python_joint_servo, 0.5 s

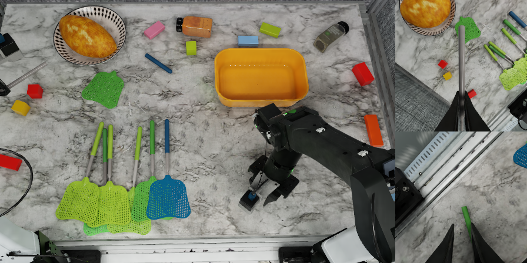R joints 23 96 52 -66 -23 -116, 145 -169 45, -45 23 -86, 66 73 -15, 27. L joints 24 108 105 -82 19 73, 362 402 193, 20 -26 -94, -77 -64 1, 8. Camera 6 -4 850, 36 -2 -93, -2 -100 2
right.servo_j([0.405, 1.674, 0.901, -1.146, -0.406, -2.030])
right.gripper.move(0.027)
left.servo_j([0.413, 1.892, 1.838, -1.432, 0.326, 1.275])
left.gripper.move(0.008)

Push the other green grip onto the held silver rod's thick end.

right.servo_j([0.455, 1.736, 0.826, -0.965, -0.403, -2.038])
right.gripper.move(0.028)
left.gripper.move(0.000)
